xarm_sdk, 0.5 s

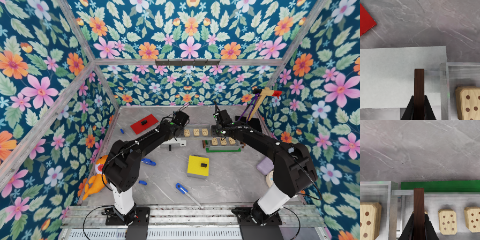R 417 -163 123, 53 1 -85, 1 -100 -1, 12. L 412 89 128, 54 1 -84, 0 -100 0, 12. Camera -44 63 804, 63 0 -77, 0 -100 0
right.set_servo_cartesian([416.9, -163.1, 123.5, -179.6, -32.3, 0.3])
right.set_gripper_position(108)
left.set_servo_cartesian([412.5, 89.0, 127.9, -179.7, -32.9, 0.1])
left.set_gripper_position(110)

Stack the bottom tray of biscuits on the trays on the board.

right.set_servo_cartesian([411.1, -247.0, 136.7, -180.0, -35.2, 1.1])
right.set_gripper_position(74)
left.set_servo_cartesian([405.0, 6.0, 137.6, -179.9, -34.3, 0.8])
left.set_gripper_position(72)
